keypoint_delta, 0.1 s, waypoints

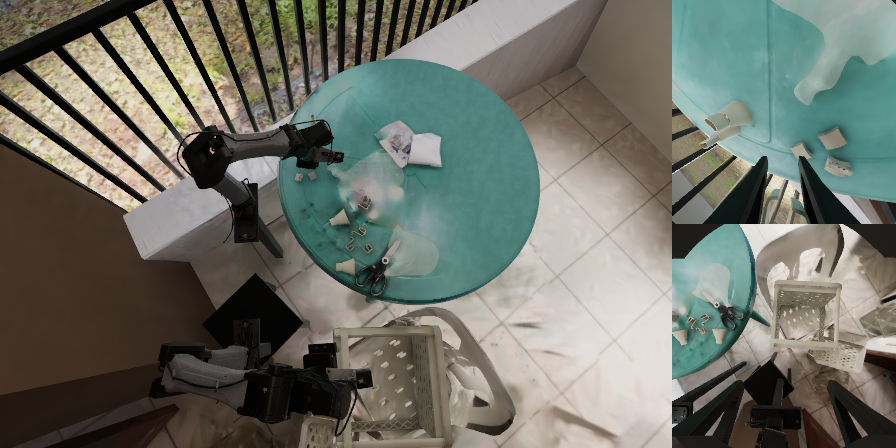R 3 866 -102, 44 90 6, 10 2 -99, 92. L -76 1104 560, 14 93 35, -14 36 -92, 34. Camera 1180, 0 96 28, 100 0 0

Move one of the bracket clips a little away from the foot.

R500500500500500500500500500 L484500452568467537546493475
